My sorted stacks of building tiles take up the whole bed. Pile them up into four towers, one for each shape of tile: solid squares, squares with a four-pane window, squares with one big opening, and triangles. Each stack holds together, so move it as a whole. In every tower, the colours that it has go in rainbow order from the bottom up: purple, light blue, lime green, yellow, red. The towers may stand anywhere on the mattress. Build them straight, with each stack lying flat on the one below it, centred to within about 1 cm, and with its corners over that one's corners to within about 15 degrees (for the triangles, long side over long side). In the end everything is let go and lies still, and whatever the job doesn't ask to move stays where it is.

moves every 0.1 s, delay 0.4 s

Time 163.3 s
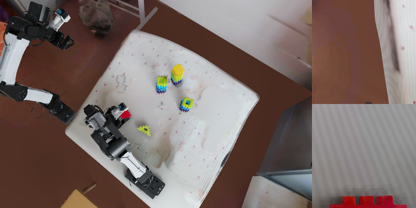C572 R459809335560567543559499419052 L397735407529588539580500440094

R499490499
R499481499
R503465500500498501490
R506450502500496501490
R521439507501489502490
R537438509501484502490
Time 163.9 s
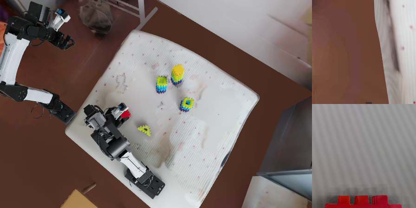C572 R459809335561567543559498419052 L397735407529588539580500440094

R552446509500478501490
R553454512500473501490
R539462517500470501490
R526466521502468502490
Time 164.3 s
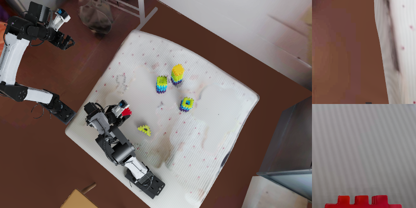C572 R463798336558567546563498422052 L397735407529588539580500440094

R515470523503469503490
R514472523503469503490
R515469524504469503490
R511469523505471504490
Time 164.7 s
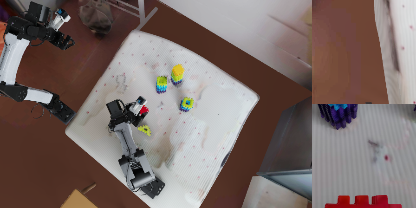C572 R487784336549568554577495436052 L397735407529588539580500440094

R514464526506468504490
R516459530507465504490
R521449537510463504490
R520443542511460504490
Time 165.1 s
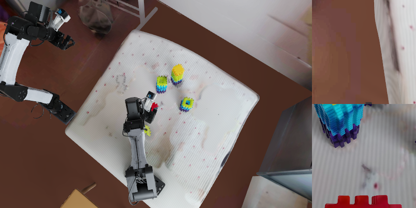C572 R499779339537571559588494452052 L397735407529588539580500440094

R517447544510458503490
R515451542508457503490
R510456539508460503490
R505457536508463503490
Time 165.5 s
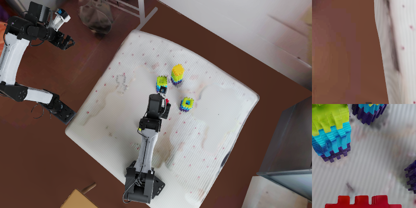C572 R513771345522572565596496472052 L397735407529588539580500440094

R502460532508466503490
R502465533507469504490
R504470534507472504490
R504476532507474504490
